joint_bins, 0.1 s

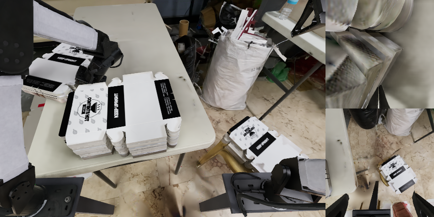R joints -14 78 99 -85 -5 -12, 274 -360 305, 45 -1 -89, -1 -100 0, 92. L joints -19 128 88 -58 -38 -24, 391 291 12, 9 63 -77, 7 -78 -62, 0. Camera -44 -9 460, 59 -3 -81, -3 -100 2

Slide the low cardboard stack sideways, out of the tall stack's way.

128 128 128 128 128 128 255 127 128 128 129 132 129 0
